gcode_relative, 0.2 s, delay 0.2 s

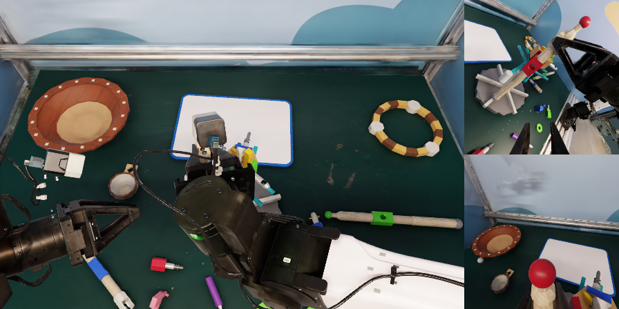R 286 47 278, 94 26 -23, 26 -97 -3, 18. L 206 157 234, 45 -86 -24, -52 -47 71, 23. Camera 4 10 703, 54 -1 -84, -1 -100 1

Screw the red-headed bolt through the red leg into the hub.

T1 G91 G1 X0.2 Y-0.2 Z-0.4 A0.0 B0.0 C0.0 S0.0
T2 G91 G1 X0.0 Y0.0 Z0.0 A0.0 B0.0 C0.0 S23.3
